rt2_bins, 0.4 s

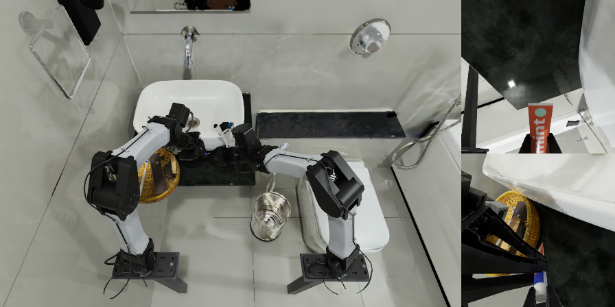R 358 104 129, 28 81 -51, 52 -58 -63, 10. L 369 134 123, 15 -49 -86, 95 -17 27, 13. Camera -151 20 905, 56 1 -83, 1 -100 -1

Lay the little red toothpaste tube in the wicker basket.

0 128 129 129 128 127 128 174 128 127 128 127 127 126 255
